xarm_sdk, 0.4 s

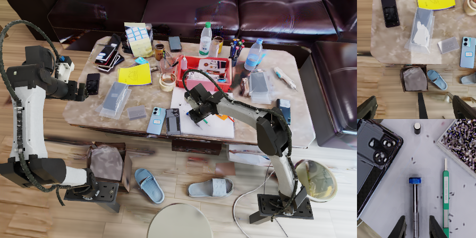R 379 -17 58, 29 26 -92, 65 -76 -1, 29. L 273 445 318, 48 -1 -88, -1 -100 1, 93. Camera -198 31 944, 53 3 -85, 7 -100 1
right.set_servo_cartesian([379.0, -17.3, 58.2, -179.3, -23.3, 40.2])
right.set_gripper_position(268)
left.set_servo_cartesian([273.0, 444.6, 317.9, 179.5, -28.6, -0.3])
left.set_gripper_position(850)

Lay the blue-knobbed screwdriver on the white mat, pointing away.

right.set_servo_cartesian([381.4, -12.0, 33.3, -179.4, -24.6, 42.0])
right.set_gripper_position(248)
left.set_servo_cartesian([273.0, 444.6, 318.0, 179.4, -28.6, -0.3])
